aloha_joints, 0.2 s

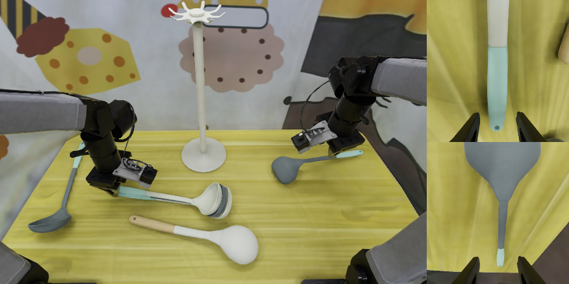R joints -3 95 72 -59 6 -108, 324 -337 102, 13 -10 -99, 96 26 10, 44. L joints -21 98 60 -57 0 80, 252 223 35, -7 4 -100, -98 18 8, 44. Camera -55 -26 552, 67 -1 -75, -1 -100 0
[-0.362, 1.708, 1.056, -0.992, -0.001, 1.400, 0.47, -0.046, 1.653, 1.258, -1.031, 0.109, -1.882, 0.48]

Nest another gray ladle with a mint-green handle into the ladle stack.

[-0.361, 1.701, 1.080, -1.023, 0.008, 1.398, 0.48, -0.074, 1.788, 1.341, -1.068, 0.082, -1.919, 0.48]
